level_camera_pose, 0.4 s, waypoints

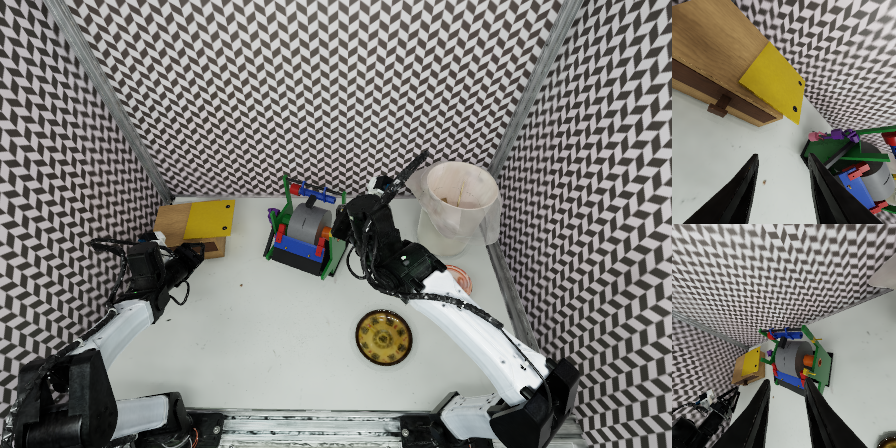R 19 536 468, -26 40 88, 83 56 0, 35. L -390 735 501, 12 49 86, 68 -67 28, 52. Camera 887, -1 78 63, 100 1 0
R505634367474540588583556500035 L403684375512549586568433528052

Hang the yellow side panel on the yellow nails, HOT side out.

R492621368460522589573567516036 L401680375501532595556421526052
